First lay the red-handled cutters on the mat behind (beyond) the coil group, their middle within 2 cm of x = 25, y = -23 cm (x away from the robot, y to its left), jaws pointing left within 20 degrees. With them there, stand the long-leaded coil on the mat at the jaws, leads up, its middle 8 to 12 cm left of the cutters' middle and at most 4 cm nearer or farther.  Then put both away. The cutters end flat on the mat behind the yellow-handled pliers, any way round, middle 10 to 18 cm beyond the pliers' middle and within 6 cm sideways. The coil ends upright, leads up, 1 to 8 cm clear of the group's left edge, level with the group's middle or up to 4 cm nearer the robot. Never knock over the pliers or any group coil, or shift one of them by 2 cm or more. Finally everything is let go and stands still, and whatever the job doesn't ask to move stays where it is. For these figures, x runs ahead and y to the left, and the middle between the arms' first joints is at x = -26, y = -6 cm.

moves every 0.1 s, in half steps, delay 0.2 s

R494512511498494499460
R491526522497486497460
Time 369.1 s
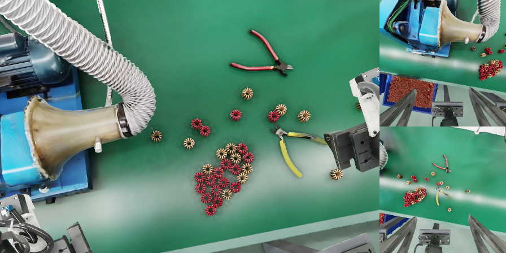C578 R572675282480585548594503534092 L438677246488589544595497533092

R477560552495468496467
R464588573493450496484
R455610584491436495493
R451618587490426497500
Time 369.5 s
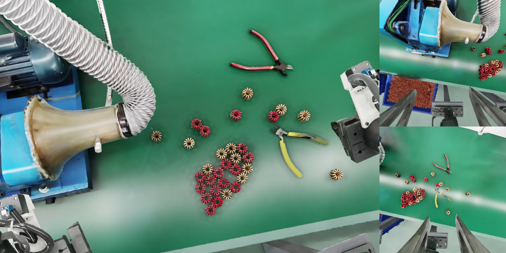C578 R571679286479586547592501539045 L438677246488589544595497533092

R448618591496422501500
R446616592499418504500
R448616591502418507500
R447608594507418511500
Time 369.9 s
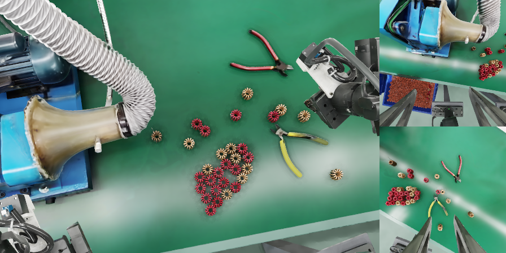C578 R565702306468590530572503569038 L438677246488589544595497533092

R448592605516420516500
R447588609519420519500
R447586607522422522500
R450586599522426524500
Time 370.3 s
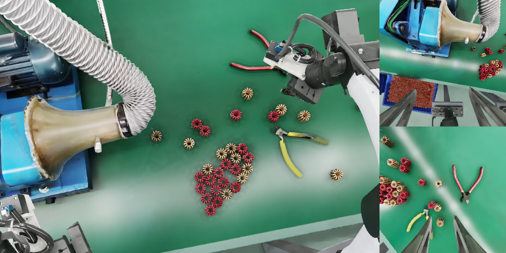C578 R559723321458590513544508589038 L438677246488589544595497533092

R460560573518442522500
R470534556517456520500
R481502534515472517500
R486486523515484513500
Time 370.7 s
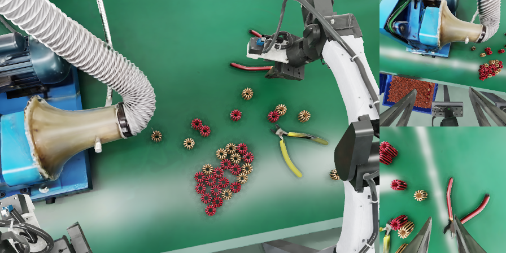C578 R552743339448585499507505600038 L438677246488589544595497533092

R492482512509492511500
R494486511506496508500
R496486511504498508500
R497488510504498508500
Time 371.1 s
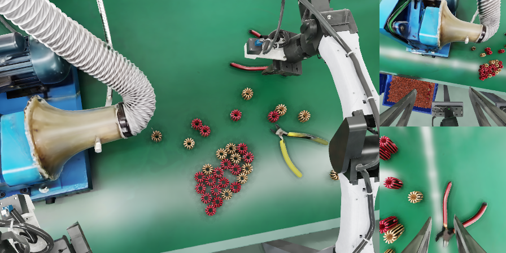C578 R550744342445584498499501600038 L438677246488589544595497533092

R498494506502498507500
hold
hold
hold
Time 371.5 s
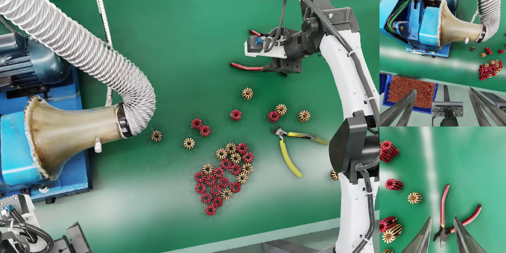C578 R549742343443582499497499600038 L438677246488589544595497533092

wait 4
R498514499498500499500
R497528501496500499500
R496542501494500498500
R496542501494500498500
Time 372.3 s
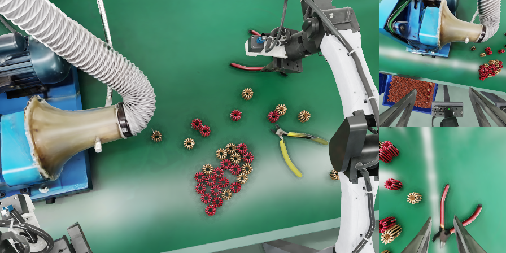C578 R550743343442582499497499600038 L438677246488589544595497533092

R496536501494500498500
R494524505
R494518505
R495516503498500499500
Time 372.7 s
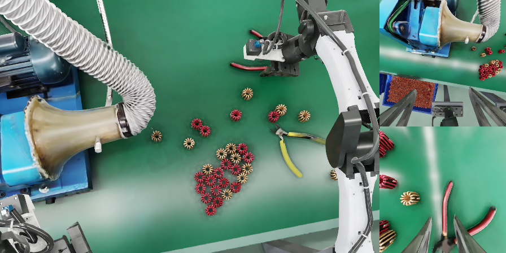C578 R550750343443582495497504600038 L438677246488589544595497533092

R495518503
R496518501
R494516498
R494514498
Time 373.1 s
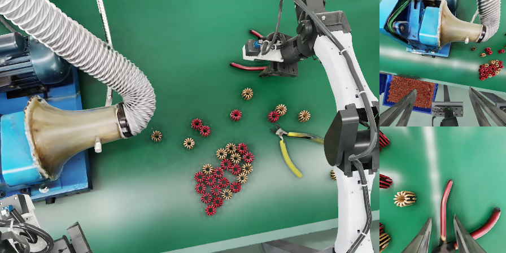C578 R550752343443582494497505600038 L438677246488589544595497533092

R495514496
R496514492
R496514492
R496514492
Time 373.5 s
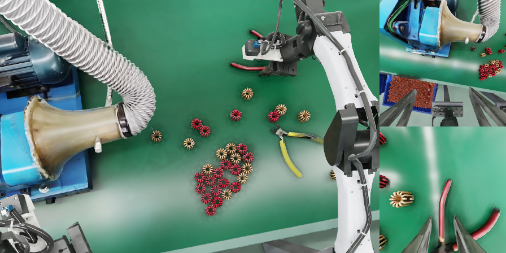C578 R549753344443582495497504600038 L438677246488589544595497533092

R496514492
R496514492
R496510492
R495506496
R497502497
hold
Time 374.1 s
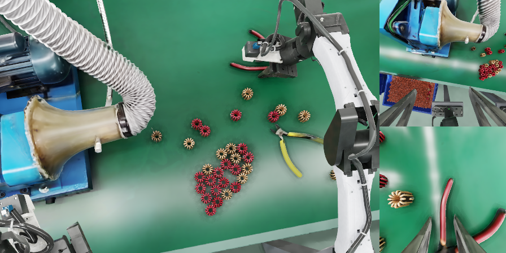C578 R550754343443582494497505600038 L438677246488589544595497533092

R501502498498500499463
R503502499498500499463
R502502501499500497488
R502502501499500497491
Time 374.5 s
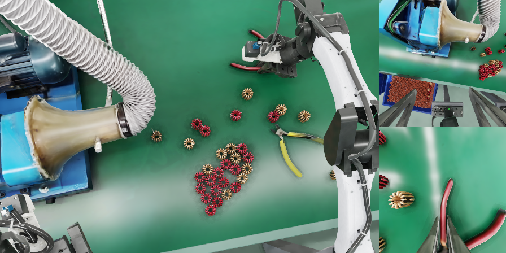C578 R549754343442581494497505600012 L438677246488589544595497533092

R502502501499500497490
R504502501499500497490
R504502501
hold
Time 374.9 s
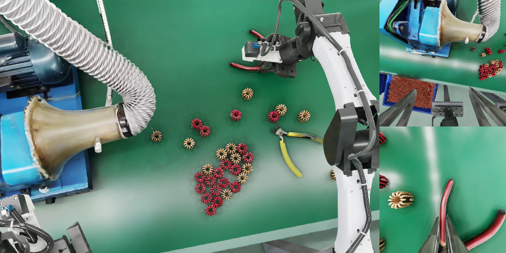C578 R549754343442581494497505600011 L438677246488589544595497533092

R503496499
R503488497
R505472491
R507454483
R508448482
R506442481
